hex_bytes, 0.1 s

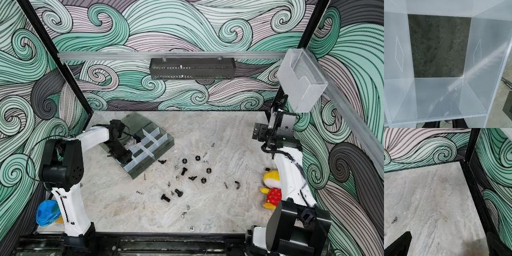R 320 621 506, 16 64 76, 98 0 -21, 92. L -328 835 485, 18 98 -2, 77 -15 -62, 14. Camera 866, -1 76 64, 100 1 0

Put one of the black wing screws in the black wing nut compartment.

800800800800800800000800800800800800800B85
